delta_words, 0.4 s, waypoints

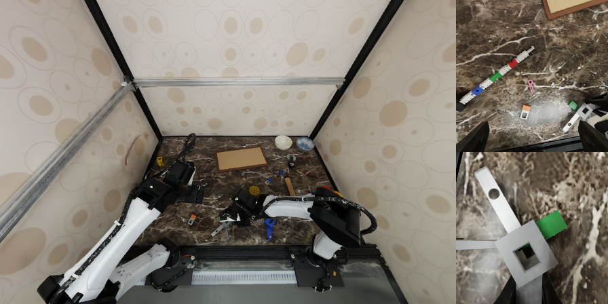R 26 784 202, -48 87 -8, -17 0 99, 21. L -155 590 264, 9 90 42, 99 -3 -16, 95. Camera 799, 0 77 63, 100 0 0

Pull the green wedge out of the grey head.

R right 3 up 33 near 1 tipaway 0 close 21 L right 0
